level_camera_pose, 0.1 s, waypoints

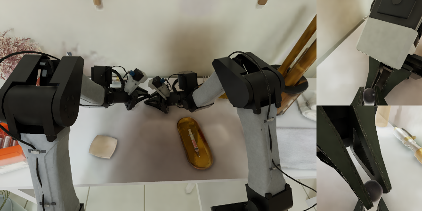R -25 541 491, -94 31 16, 15 -5 99, 16. L -31 501 488, 83 37 42, 43 7 -90, 15. Camera 558, 3 76 65, 100 -4 0
R494635373406531516515495599016 L492625372583537542543507410015

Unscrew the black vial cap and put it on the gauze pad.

R494634372417534545547498588000 L492624372563537568573501432000
